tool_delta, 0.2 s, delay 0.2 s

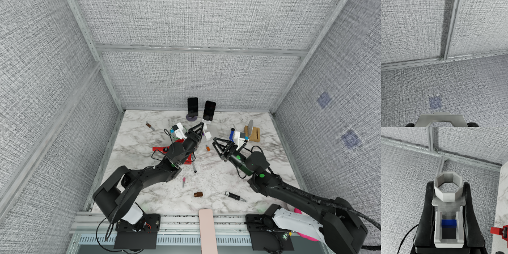R 127 594 379, -75 -9 65, 8 97 23, 58. L 66 580 453, 56 -23 80, -9 -97 -22, 41. Camera 882, 2 79 62, 100 -2 0

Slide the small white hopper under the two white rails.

R500499523499499501500 L500500500500500500459
